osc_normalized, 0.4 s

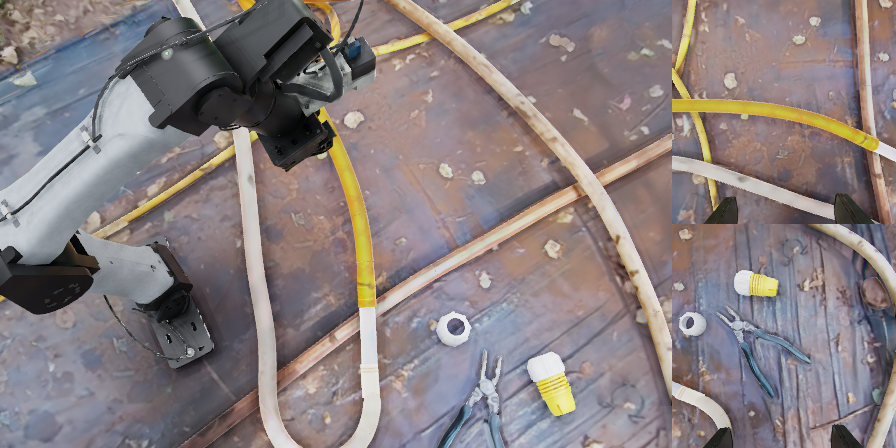R 275 -236 307, 47 2 -88, 5 -100 0, 53. L 273 226 309, 44 0 -90, 2 -100 1, 53. Camera 150 -75 1003, 13 25 -96, 89 -45 0

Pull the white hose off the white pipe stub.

[-0.118, 0.169, -0.244, -0.003, 0.008, 0.373, -0.13, -0.009, -0.237, -0.190, -0.098, 0.149, 0.377, -0.13]
